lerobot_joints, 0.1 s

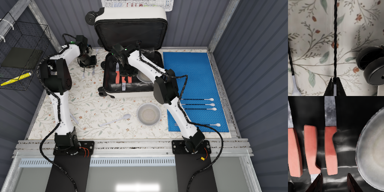R joints 42 143 140 -75 11 41, 414 23 91, 28 -1 -96, 0 -100 1, 39. L joints -1 132 110 -50 6 -5, 520 277 51, 31 -11 -94, 3 -99 12, 6. Camera -179 -47 827, 52 -1 -86, -1 -100 1
{"right_j1.pos": 42.3, "right_j2.pos": 143.1, "right_j3.pos": 140.1, "right_j4.pos": -75.5, "right_j5.pos": 11.4, "right_j6.pos": 40.7, "right_grip.pos": 42, "left_j1.pos": -1.1, "left_j2.pos": 132.0, "left_j3.pos": 109.7, "left_j4.pos": -49.7, "left_j5.pos": 5.9, "left_j6.pos": -5.1, "left_grip.pos": 6}

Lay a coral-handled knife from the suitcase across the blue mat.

{"right_j1.pos": 42.7, "right_j2.pos": 142.8, "right_j3.pos": 137.8, "right_j4.pos": -70.5, "right_j5.pos": 13.1, "right_j6.pos": 40.6, "right_grip.pos": 42, "left_j1.pos": -1.1, "left_j2.pos": 132.0, "left_j3.pos": 109.7, "left_j4.pos": -49.7, "left_j5.pos": 5.9, "left_j6.pos": -5.1, "left_grip.pos": 0}
